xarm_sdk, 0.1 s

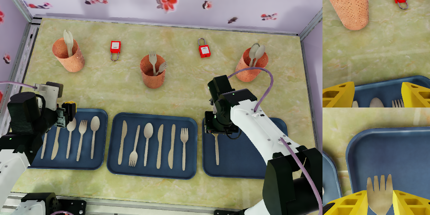R 293 -204 52, -3 0 -100, 2 -100 0, 26. L 326 305 122, 74 -10 -67, -13 -99 1, 50. Camera 57 -23 879, 34 1 -94, 7 -100 1
right.set_servo_cartesian([292.8, -204.3, 52.0, 179.8, 1.4, 1.1])
right.set_gripper_position(235)
left.set_servo_cartesian([326.2, 304.7, 121.5, 179.3, -47.9, -6.7])
left.set_gripper_position(453)

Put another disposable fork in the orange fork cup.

right.set_servo_cartesian([294.7, -206.4, 57.3, 179.3, 0.7, 1.1])
right.set_gripper_position(0)
left.set_gripper_position(457)
